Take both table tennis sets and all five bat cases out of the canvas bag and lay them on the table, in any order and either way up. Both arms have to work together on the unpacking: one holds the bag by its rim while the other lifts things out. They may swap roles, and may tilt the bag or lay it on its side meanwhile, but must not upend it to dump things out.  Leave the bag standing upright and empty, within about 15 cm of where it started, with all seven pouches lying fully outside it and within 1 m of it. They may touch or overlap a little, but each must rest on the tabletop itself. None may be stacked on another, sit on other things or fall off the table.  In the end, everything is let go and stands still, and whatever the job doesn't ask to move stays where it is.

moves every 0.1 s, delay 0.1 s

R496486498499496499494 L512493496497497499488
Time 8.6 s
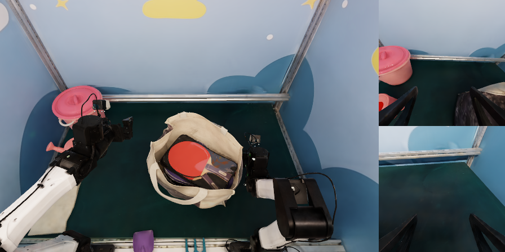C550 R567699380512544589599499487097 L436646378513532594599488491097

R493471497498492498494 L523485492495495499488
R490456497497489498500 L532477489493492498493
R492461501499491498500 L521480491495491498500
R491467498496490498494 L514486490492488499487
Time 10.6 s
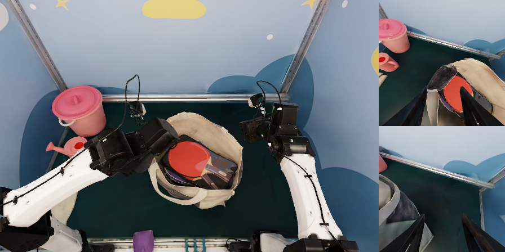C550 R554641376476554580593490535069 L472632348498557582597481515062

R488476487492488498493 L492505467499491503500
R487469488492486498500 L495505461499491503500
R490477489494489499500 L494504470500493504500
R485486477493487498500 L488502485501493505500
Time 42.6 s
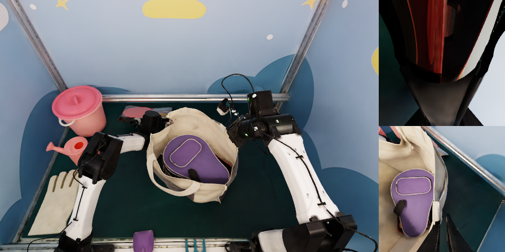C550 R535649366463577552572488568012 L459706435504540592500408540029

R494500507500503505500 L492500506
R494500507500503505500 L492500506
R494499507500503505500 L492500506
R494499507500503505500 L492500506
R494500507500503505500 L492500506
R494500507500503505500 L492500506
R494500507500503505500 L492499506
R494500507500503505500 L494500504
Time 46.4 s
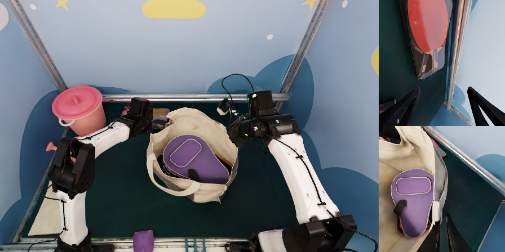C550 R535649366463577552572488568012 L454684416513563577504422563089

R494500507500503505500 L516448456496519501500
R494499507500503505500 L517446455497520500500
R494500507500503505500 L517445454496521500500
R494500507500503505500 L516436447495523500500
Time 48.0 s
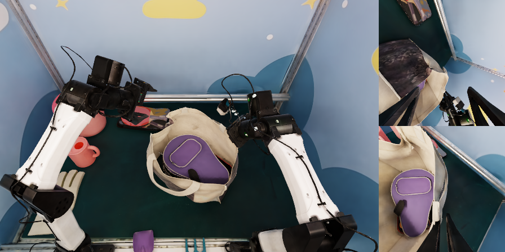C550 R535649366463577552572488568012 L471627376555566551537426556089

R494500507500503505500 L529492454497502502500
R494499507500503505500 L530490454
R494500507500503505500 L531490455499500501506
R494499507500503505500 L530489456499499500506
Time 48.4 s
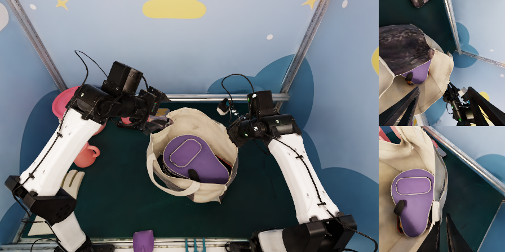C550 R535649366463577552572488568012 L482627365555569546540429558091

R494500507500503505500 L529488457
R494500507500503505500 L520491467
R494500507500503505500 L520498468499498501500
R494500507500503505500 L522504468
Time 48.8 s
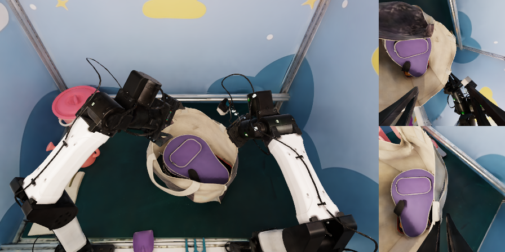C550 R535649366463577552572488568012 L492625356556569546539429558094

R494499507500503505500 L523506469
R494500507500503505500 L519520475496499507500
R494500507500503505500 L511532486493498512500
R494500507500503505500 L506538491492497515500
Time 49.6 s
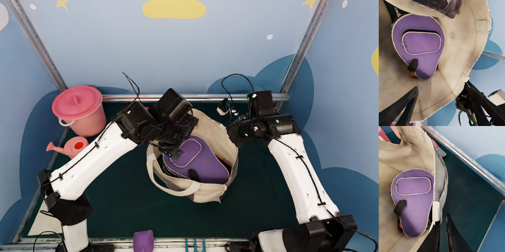C550 R535649366463577552572489568012 L500643352541582540547443568094

R494500507500503505500 L496535488493501513500
R494500507500503505500 L496532488494501512500
R494499507500503505500 L495527487494501511500
R494500507500503505500 L496523488495501510500
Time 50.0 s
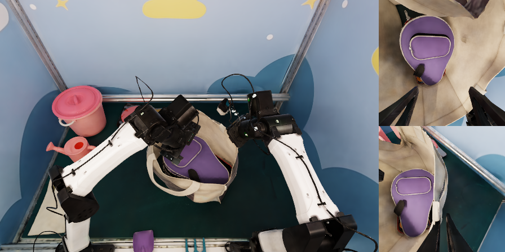C550 R535649366463577552572489568012 L500652353533587535551452571094

R494500507500503505500 L495521487495501510500
R494500507500503505500 L495517487496501509500
R494499507500503505500 L495514487497501508500
R494500507500503505500 L495512487497501507500
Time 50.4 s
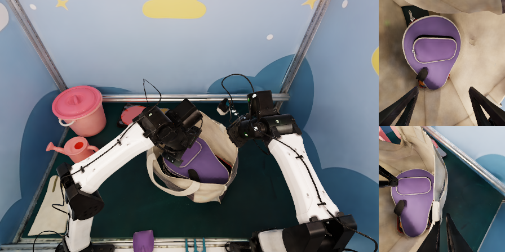C550 R535649366463577552572489568012 L500657353528590532553457573094

R494500507500503505500 L495512487497501507500
R494500507500503505500 L495514487496502508500
R494499507500503505500 L495513487497502508500
R494499507500503505500 L495510486497502507500
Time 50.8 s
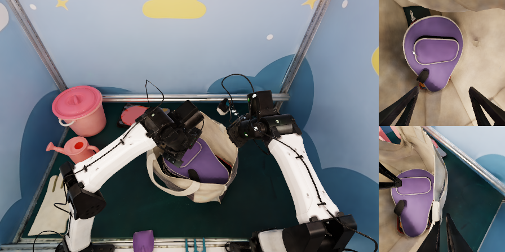C550 R535649366463577552572489568012 L500660353526591531554460574094

R494500507500503505500 L495505486498502505500
R494500507500503505500 L494502486499502505500
R494500507500503505500 L495502486499502505500
R494499507500503505500 L495502486499502505500
R494500507500503505500 L495502486498502504500
R494500507500503505500 L495502486498502504500
R494499507500503505500 L495502486498502504500
R494500507500503505500 L495502485498502504500
R494499507500503505500 L495502485498502504500
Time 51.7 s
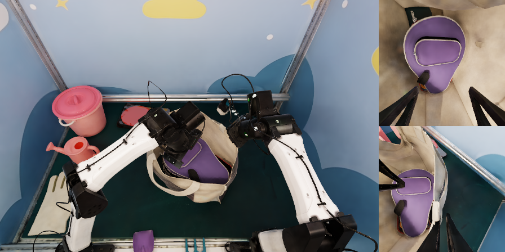C550 R535649366463577552572489568012 L499660354525592531554461574094

R494500507500503505500 L496502486499502504500
R494499507500503505500 L496500487499502503500
R494500507500503505500 L497500487499502503500
R494499507500503505500 L497499488499502503500
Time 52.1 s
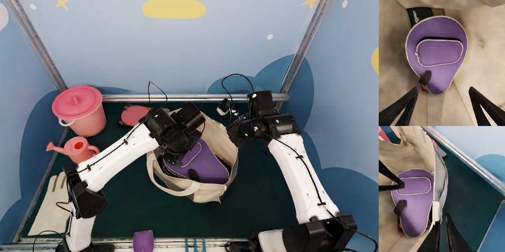C550 R535649366463577552572489568012 L499661353524592530555462574094

R494499507500503505500 L497499488499502503500
R494500507500503505500 L497499488500502503500
R494500507500503505500 L497498489
R494500507500503505500 L498498489
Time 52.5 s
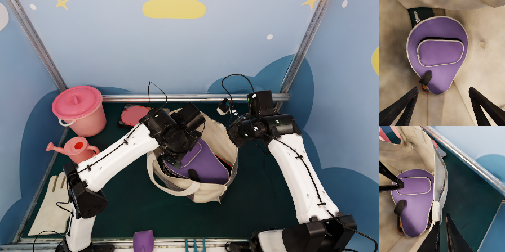C550 R535649366463577552572489568012 L499661353524593530555462574094

R494500507500503505500 L498498489
R494500507500503505500 L498498489
R494499507500503505500 L497498489
R494500507500503505500 L497498489
R494500507500503505500 L497498491
R494500507500503505500 L496498492
R494500507500503505500 L496498493
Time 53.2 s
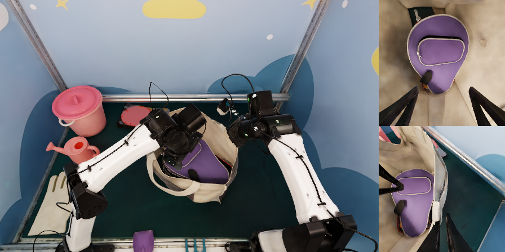C550 R535649366463577552572489568012 L499662352523593529556463574094

R494500507500503505500 L496497493
R494499507500503505500 L496497493
R494500507500503505500 L496497493
R494500507500503505500 L496497493
R494500507500503505500 L496497493
R494500507500503505500 L496497493
R494500507500503505500 L496497493
R494500507500503505500 L496497493
R494500507500503505500 L497497493
R494500507500503505500 L498496495
R494500507500503504500 L498494497
R494499507500503504500 L498494499
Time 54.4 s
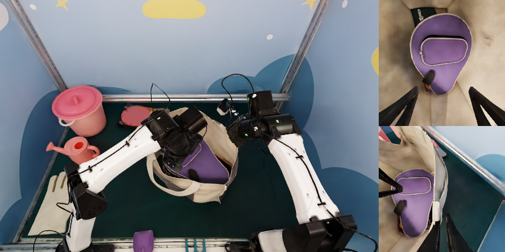C550 R535649366463577552572489568012 L499663350521594528557465574094

R494500507500503505500 L498494499
R494500507500503505500 L498494499
R494500507500503505500 L498494499
R494499507500503505500 L498493499
R494500507500503505500 L498493499
R494500507500503505500 L498493499
R494500507500503505500 L499493499
R494500507500503504500 L499492499
R494500507500503505500 L499492499
R494500507500503505500 L499492499
R494500507500503504500 L499492499
R494500507500503505500 L499492499
R494500507500503505500 L499492499
R494500507500503505500 L499493499
R494500507500503504500 L499493500
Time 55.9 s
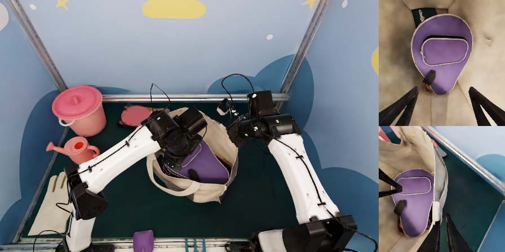C550 R535649366463577552572489568012 L499663350521594528557465574094

R494499507500503504500 L499494500
R494500507500503504500 L499494499
R494499507500503505500 L499494500
R494500507500503505500 L499494500
R494500507500503504500 L499494500
R494500507500503504500 L499494500
R494499507500503504500 L499494500
R494499507500503505500 L499494500
R494500507500503505500 L499495500
R494500507500503505500 L500495500
R494500507500503504500 L500496500
R494500507500503504500 L500496500
R494500507500503505500 L500496500
R494500507500503505500 L500496500
R494499507500503504500 L500496500
R494500507500503504500 L500496500
R494499507500503504500 L500496500
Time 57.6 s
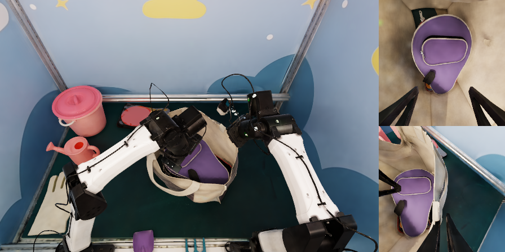C550 R535649366463577552572489568012 L498662350521593529557464574094

R494500507500503505500 L500497500
R494500507500503504500
R494500507500503504500
R494500507500503505500
R494500507500503505500 L498514500497500502500
R494500507500503504500 L496529500494501504500
R494499507500503504500 L494542499491501506500
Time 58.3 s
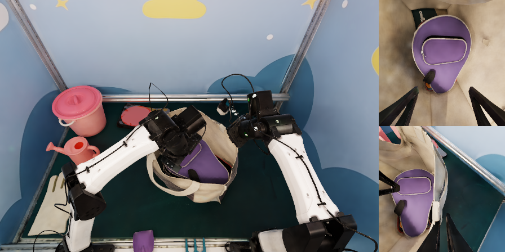C550 R535649366463577552572489568012 L498663349520594528558466574094

R494500507500503504500 L497550500492502505500
R494500507500503504500 L499552502493501503500
R494500508500503504500 L500540504495501501500
R494500508500503504500 L506531508500501496500
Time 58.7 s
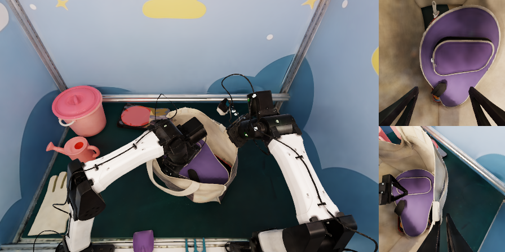C550 R534649366463577552572489568012 L495679347512597519561477576094

R494499508500503504500 L510529511503501494500
R494500508500503504500 L514526517506501492500
R494500508500503504500 L520518524509501489500
R494499508500503504500 L523504528511501488500
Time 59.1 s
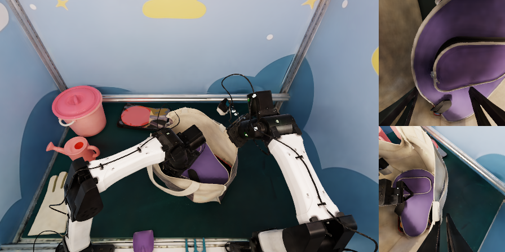C550 R534649366463577552572489568012 L498686349516596523561472574094

R494499508500503504500 L522495529511500489500
R494499508500503504500 L515483523510500491500
R494499508500503504500 L509475518509500492500
R495499508500503504500 L508465517511500491500
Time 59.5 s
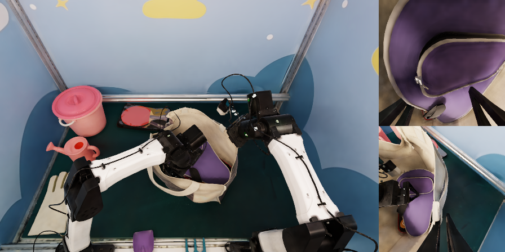C550 R534649366463577552572489568012 L501686352522594527559465573094

R495499508500503504500 L508456516512500489500
R494499508500503504500 L508451517514500488494
R494499508500503504500 L508451517515499488494
R494500508500503504500 L509454517515499489488
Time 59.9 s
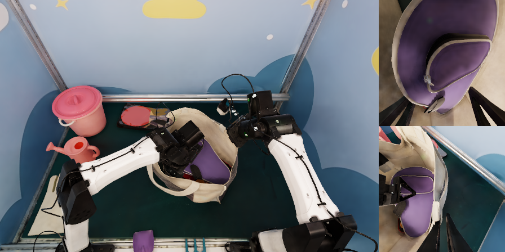C550 R534649366463577552572489568012 L500676352528590532557457570090

R495499508500503504500 L511456518516499489488
R495499508500503504500 L514459522516500488488
R494499508500503504500 L517459526517499487488
R494499508500503504500 L520468527516500488488
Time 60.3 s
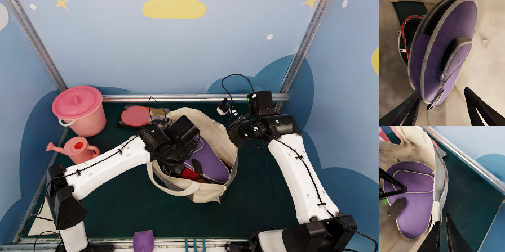C550 R534649366463577552572489568012 L500667354533586539554449567073

R494499508500503504500 L522475528514500489488
R494499508500503504500 L519485525511500492488
R494499508500503504500 L516490521509500494491
R495499508500503504500 L516495520507500495500
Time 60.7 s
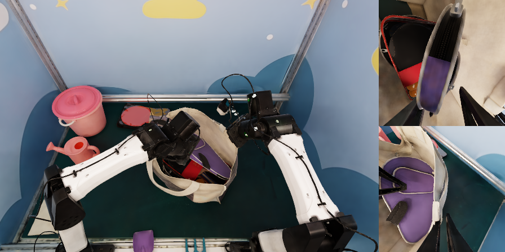C550 R534649366463577552572489568012 L504661358538579547549439562056

R494500508500503504500 L515499519506500496500
R494499508500503504500 L514501517505500497494
R495499508500503504500 L513503515504500497494
R494499508500503504500 L511505513503500498488
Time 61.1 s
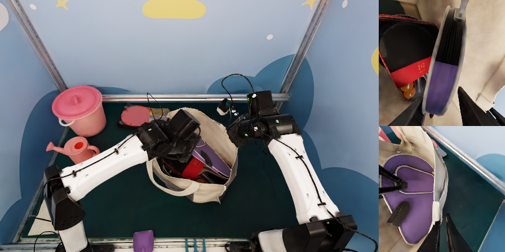C550 R534649366463577552573489568012 L505659359540577550548436560051

R494499508500503504500 L511506513503501499488
R495499508500503504500 L510507512502501499488
R495499508500503504500 L510507512502500499488
R494499508500503504500 L510507512502500499488
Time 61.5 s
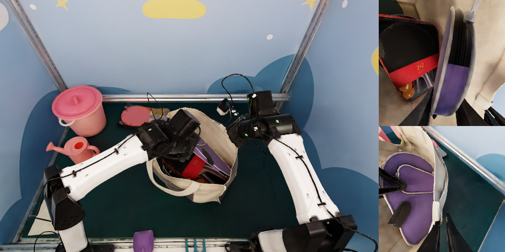C550 R534649366463577552573489568012 L505659359541576550548436560033

R494500508500503504500 L510507512502500499488
R494499508500503504500 L510507512502500499488
R495499508500503504500 L510507512502500499488
R495499508500503504500 L510507512502500499488
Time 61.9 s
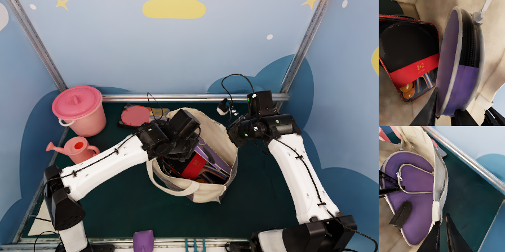C550 R534649366463577552573489568012 L505659360540577550548436559019

R494500508500503504500 L510507511502500498490
R494500508500503504500 L509506510502499498492
R494499508500503504500 L508506510501499497492
R494499508500503504500 L509506510501498497495
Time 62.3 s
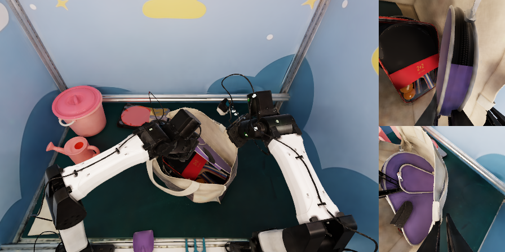C550 R534649366463577552573489568012 L505660360540577550551436558014

R495499508500503504500 L509505511501498496504
R495499508500503504500 L509504511501498496500
R494499508500503504500 L509504511501498496500
R494499508500503504500 L510504510501498496500
R494499508500503504500 L510504510501498496500
R495499508500503504500 L509504510501498496500
R495500508500503504500 L509503511501498496500
R494499508500503504500 L509503510501498495500
R494499508500503504500 L509503510501498495500
R494499508500503504500 L505490502501498495490
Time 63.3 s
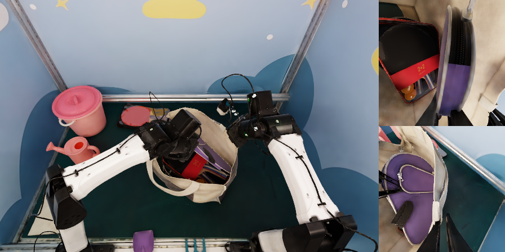C550 R534649366463577552573489568012 L505660360539577550551437558013

R494499508500503504500 L500477494501498495490
R495500508500503504500 L495463486501498495490
R495499508500503504500 L490449479502498494490
R495499508500503504500 L483438472505498492490
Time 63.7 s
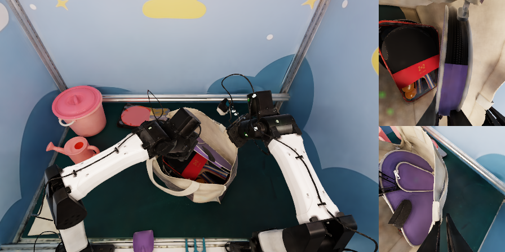C550 R534649366463577552573489568012 L504655359539577551550436559012

R494500508500503504500 L477432465508499490490
R494500508500503504500 L471426463510499488490
R495500508500503504500 L467426465512499488490
R495499508500503504500 L466433469512499489490
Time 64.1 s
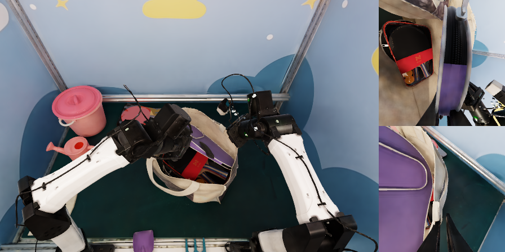C550 R534649366463577552573489568012 L498634349546567558543426551012

R494499508500503504500 L469437471512500489490
R494500508500503504500 L465448484512496490490
R495499508500503504500 L459457497512491491490
R495500508500503504500 L456473512511487492490
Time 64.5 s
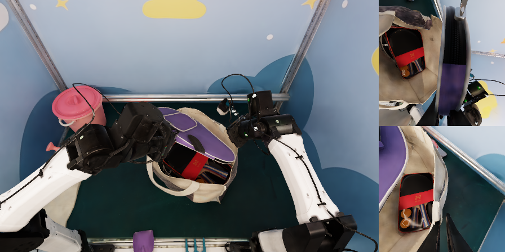C550 R534649366463577552573489568012 L488617342551554567533416542011

R494499508500503504500 L457487522509485494490
R494499508500503504500 L459494531509484494490
R495499508500503504500 L475494524507489495490
R494499508500503504500 L476492522508490494490
